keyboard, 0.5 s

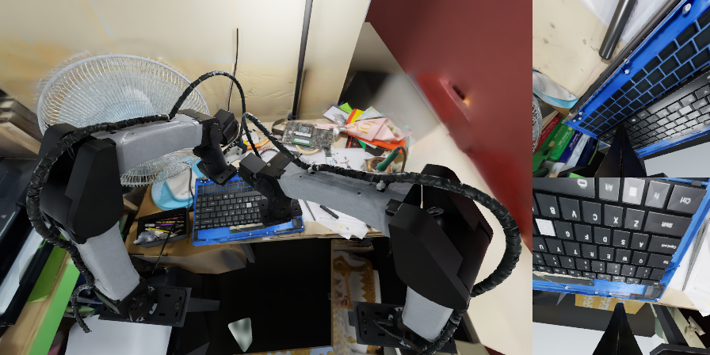R 16 577 207, 2 100 -2, 97 -1 23, 0. L -157 579 332, -1 100 -1, 78 0 -63, 0. Camera 623, -3 86 51, 100 4 0

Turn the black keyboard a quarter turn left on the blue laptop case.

R> a1 f27 s2 L> d2 f27 s3
